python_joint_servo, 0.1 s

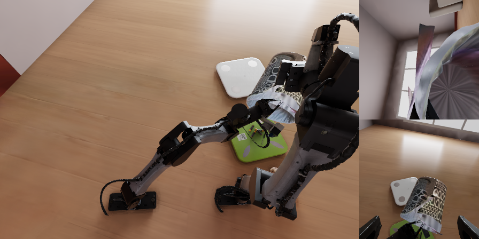R joints -25 75 142 -84 -7 -10, 210 -306 558, 91 -29 -29, -26 -96 14, 93. L joints -62 137 103 54 11 101, 292 -380 291, 27 -91 33, 34 -23 -91, 8. Camera -169 23 917, 54 -1 -84, -4 -100 -2
right.servo_j([-0.432, 1.312, 2.486, -1.474, -0.116, -0.182])
right.gripper.move(0.093)
left.servo_j([-1.076, 2.399, 1.790, 0.950, 0.198, 1.762])
left.gripper.move(0.008)

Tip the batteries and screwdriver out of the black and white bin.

left.servo_j([-1.055, 2.345, 1.858, 0.718, 0.177, 1.714])
left.gripper.move(0.000)
